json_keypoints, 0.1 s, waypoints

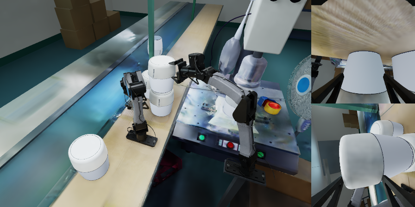R 280 214 378, 40 86 -31, -14 -28 -95, 88. L 247 385 84, 36 -56 -74, 84 54 0, 92. Camera -615 -27 910, 70 28 -65, 36 -93 0
{"right": {"points": [232.4, 110.5, 415.6, 288.1, 228.8, 429.4, 272.8, 199.0, 327.2]}, "left": {"points": [203.7, 452.3, 172.6, 294.3, 415.0, 83.5, 200.2, 354.3, 83.6]}}

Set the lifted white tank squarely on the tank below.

{"right": {"points": [229.7, 108.6, 413.1, 284.0, 224.2, 421.5, 272.8, 201.5, 336.2]}, "left": {"points": [203.3, 452.0, 172.6, 294.4, 414.6, 84.1, 200.1, 354.2, 83.5]}}
